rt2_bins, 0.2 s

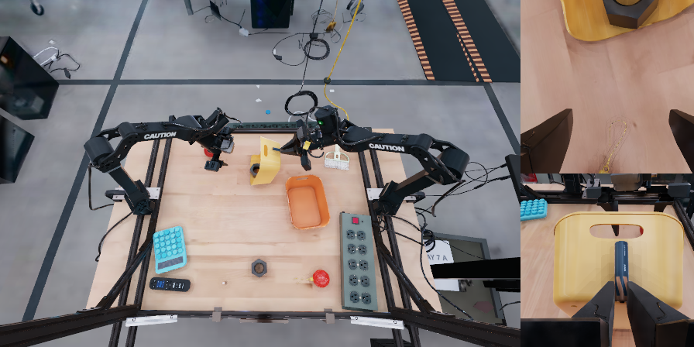R 168 -73 187, -3 89 -45, 100 3 -1, 9. L 199 144 84, 4 -39 -92, -96 26 -15, 67. Camera -254 1 924, 41 1 -91, 1 -100 -1

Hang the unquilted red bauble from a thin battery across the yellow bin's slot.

0 128 128 128 128 128 128 255 134 140 134 154 120 118 41
